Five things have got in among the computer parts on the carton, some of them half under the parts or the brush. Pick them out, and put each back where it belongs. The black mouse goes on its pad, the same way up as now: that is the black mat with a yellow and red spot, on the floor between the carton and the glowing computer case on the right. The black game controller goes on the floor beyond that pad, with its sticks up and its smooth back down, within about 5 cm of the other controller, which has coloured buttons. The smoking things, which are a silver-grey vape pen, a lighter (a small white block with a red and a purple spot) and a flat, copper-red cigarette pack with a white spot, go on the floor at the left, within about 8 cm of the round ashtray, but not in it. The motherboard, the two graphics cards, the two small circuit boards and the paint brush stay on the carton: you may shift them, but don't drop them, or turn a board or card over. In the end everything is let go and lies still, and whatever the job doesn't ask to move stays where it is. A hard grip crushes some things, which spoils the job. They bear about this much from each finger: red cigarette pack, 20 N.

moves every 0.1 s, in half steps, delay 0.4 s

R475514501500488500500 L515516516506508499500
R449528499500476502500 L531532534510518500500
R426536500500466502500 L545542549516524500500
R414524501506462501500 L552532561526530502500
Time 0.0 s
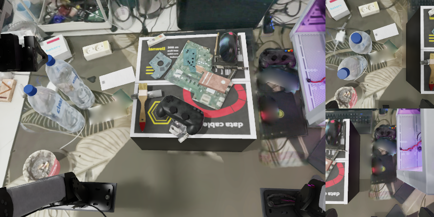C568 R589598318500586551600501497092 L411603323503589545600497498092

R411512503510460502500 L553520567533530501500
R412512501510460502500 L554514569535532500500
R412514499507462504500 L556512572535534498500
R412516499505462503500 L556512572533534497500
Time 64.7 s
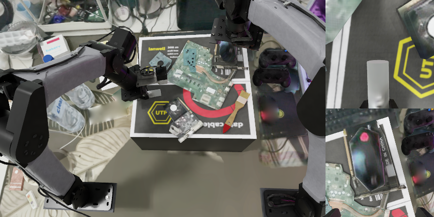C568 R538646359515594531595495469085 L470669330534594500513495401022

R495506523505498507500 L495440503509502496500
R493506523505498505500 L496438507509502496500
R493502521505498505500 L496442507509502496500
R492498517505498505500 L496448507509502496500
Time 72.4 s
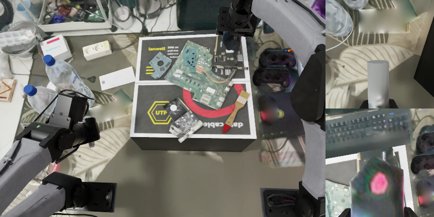C568 R538650372507593536598500481058 L424671300491594533597500525022

R502512500
R502512500
R500512500
R500512498
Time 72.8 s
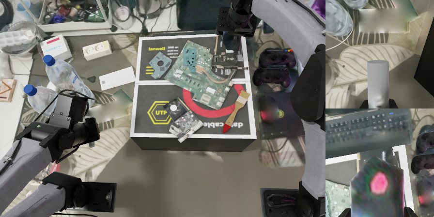C568 R538650372507593536598500481058 L424671300491594533597500525022

R500512498
R500510500
R500510500
R498508500
R498508500
R498506502
R498504502
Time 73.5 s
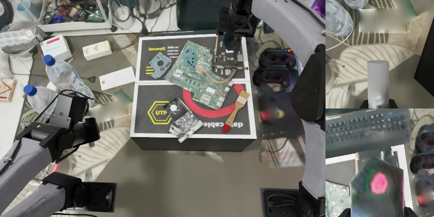C568 R539650372508593536598499481058 L424671300491594533597500525022

R500504502
R524514493491498496500 L493512496500486500500
R549522484481498492500 L485526493500474500500
R573522475472498488500 L476538489500462500500
R593522469465496484500 L467546482502454502500
R602516467465494484500 L460552477501448504500
R596508464467492484500 L458550478503446505500
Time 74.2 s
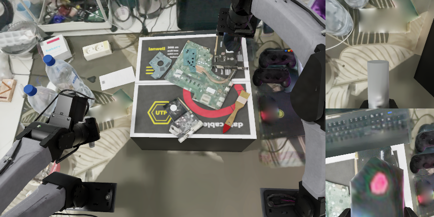C568 R539651371508593535598499481058 L424672300491594533596500527022

R590512456470490487500 L455548480503444505500
R584518453470490487500 L455546480505444505500
R579532448474490490500 L455546480505446507500
R577538439474490490500 L456546478505446507500
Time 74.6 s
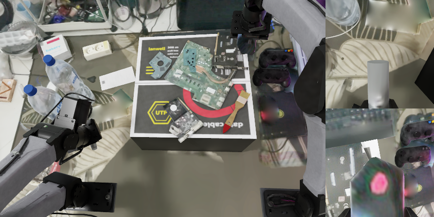C568 R552655369514596523597491480058 L422677298487595529590499544022

R571538438481488494500 L454546477505446507500
R563520455495488497500 L454544476505446507500
R556508469508488500500 L456542476505446507500
R551504481516488502500 L456542476504446509500
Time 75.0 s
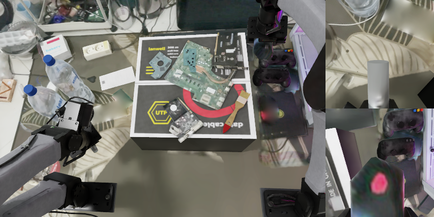C568 R564661364519598510597483483058 L418684296480595524577500564022

R547512484521488505500 L457542474504446509500
R542520485525488508500 L457542472502446509500
R536526487528488510500 L457540470502448509500
R530528492532488513500 L457538470502448509500
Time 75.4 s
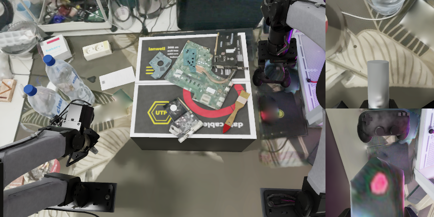C568 R574672352521598498597479488058 L414690293475595518560501580022

R522530501537488516500 L459538471504448509500
R518532504541486519500 L459536471502448511500
R515534507545486520500 L461536471502448511500
R512534513548484523500 L461534473502448511500
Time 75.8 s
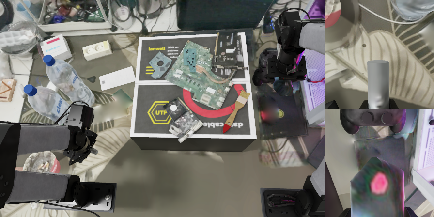C568 R582682342520598502597480490058 L410697292471595511539501592022

R508534518552484524500 L461532481504450511500
R507532524554482522500 L463530484504450511500
R506532530549484517500 L460538479502458511500
R505536532540486513500 L459544474500466510500
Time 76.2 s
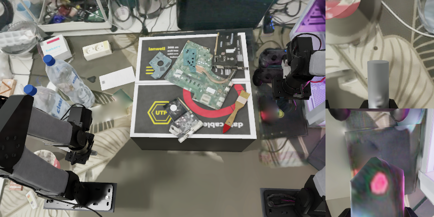C568 R587693333514598511599487491058 L406703289469595503516502599022

R502548529531488509500 L457550470498478510500
R500556516521488507500 L461544475500488510500
R497542512517490506500 L469530485502496511500
R497532522517492506500 L472524490500500510500
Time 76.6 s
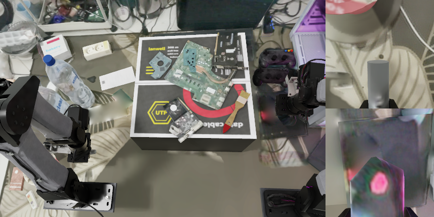C568 R590703327506597525600496492058 L403710288468595497494501600022

R496524528517492506500 L474522488498502510500
R494526527515492505500 L474522480494502509500
R495516523511492505500 L479514473492504508500
R495512523511494505500 L484510472492504508500
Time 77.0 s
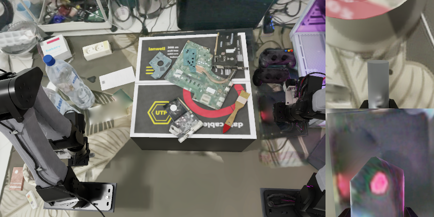C568 R591713325504595529600497494058 L399717286469595495485500599022

R496508528511494505500 L486508472492504508500
R496510526511494507500 L485510468490502508500
R494512525511494507500 L485510468488502508500
R496510528511494507500 L485510466488502508500
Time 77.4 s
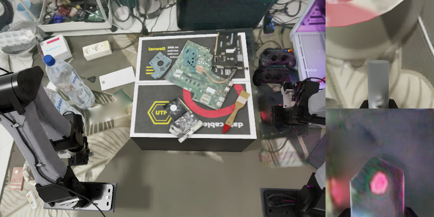C568 R591718325504595531600497494058 L397721288468595498485497599022

R495510530511494505500 L485510466488502508500
R497506530511494507500 L487506464488502508500
R495500530511494507500 L490502463488500508500
R496498528511494507500 L491498465488500508500
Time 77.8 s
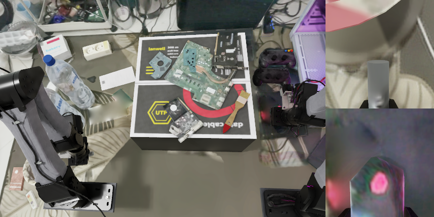C568 R590720325504595531600497494058 L395723289468595499485496599022

R496498528509494506500 L491496465488500508500
R496498528509494506500 L494496462488500508500
R496498528509494506500 L495496460487500505500
R496498520507494504500 L496498462487500505500
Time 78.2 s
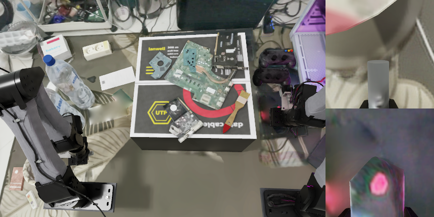C568 R590722325504595532600498494058 L395725289467595500486495599022

R495496511505496503500 L500498465489500504500
R496498507 L502498472492502500500
R499498506 L504498482
L501500494
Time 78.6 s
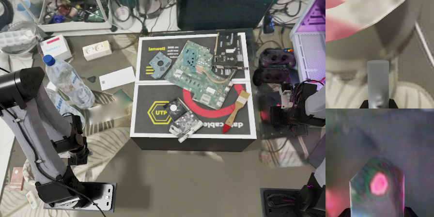C568 R590722327503594534600499495058 L394724289465594499486496599022

hold
L501500504
L501500504
L501500504
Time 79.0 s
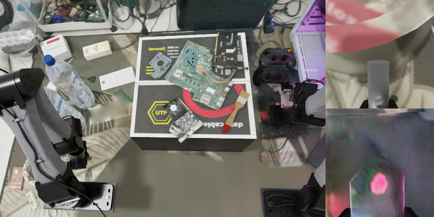C568 R590721329501593536600500497058 L394724284465593495486500599022

L501500504
L501500504
hold
L501500504
L501500504
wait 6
R501500496500500500518 L499500504500500500514
R501500496500500500518 L499500504500500500513
R500500498500500500512 L500500502500500500508
L500498502
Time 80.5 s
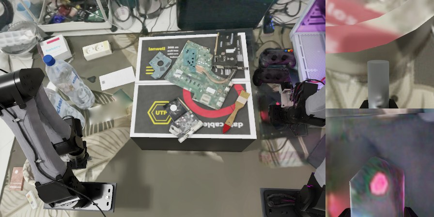C568 R590721329501593536600500497058 L394724284465593495486501599022

R498472498 L511474505
R498444498 L523450507
R498410498 L532420505
R500386502 L539408488
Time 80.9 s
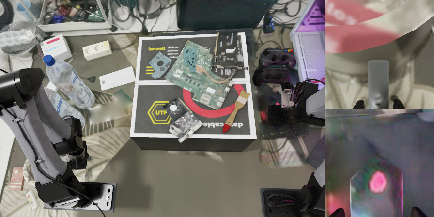C568 R590721329501593536600500497075 L394724284465593495486501599034

R498374500 L538398465488492497500
R496376483492500500500 L538394449480492496500
R493380468487500503500 L535390442478492497500
R491382465485500503500 L535390436474492496500
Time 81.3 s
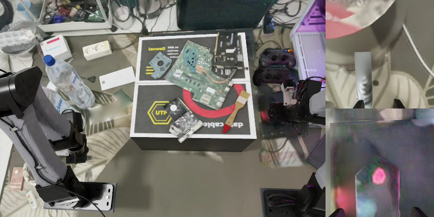C568 R590714330501593538600500497075 L396716291463593502489493599034

R492420470485500503500 L524428438472492498500
R495456476487500503500 L512464445474492498500
R495488476487500501500 L506494446474494498500
R494494480489502502500 L505498460482496498500
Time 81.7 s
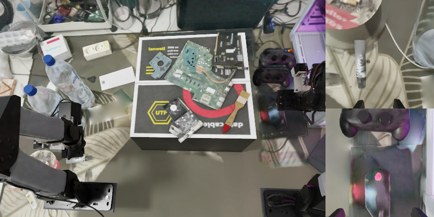C568 R591693332502591542600500497075 L401697293463593506489489599034

R498490491 L503498476488498499500
R499488496 L503498484492498498500
R502486502 L504498491
R503484507 L502498498
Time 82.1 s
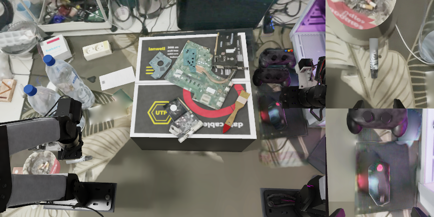C568 R590687330501593537600500497075 L403690288464593498487496599034

R502486509 L503498503
R503490507 L503500505
L501500504
hold
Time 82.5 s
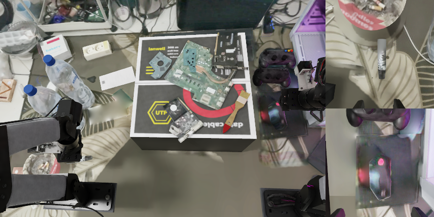C568 R590687328500594534600501497075 L403690285464593494486501599034

hold
hold
hold
hold
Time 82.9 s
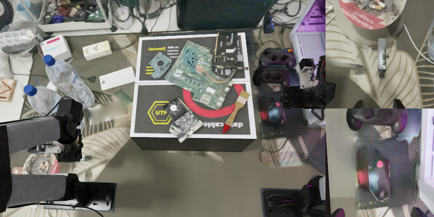C568 R590685329501593536600501497075 L403690285464593494486501599034

hold
hold
hold
hold
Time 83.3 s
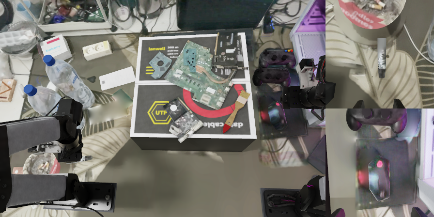C568 R590685329501593536600501496075 L403690285465593494486501599034

hold
hold
hold
hold
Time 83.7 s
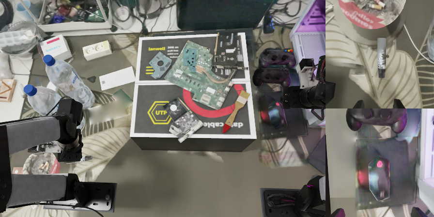C568 R590685329501593536600501496075 L403690285465593494486501599034

done
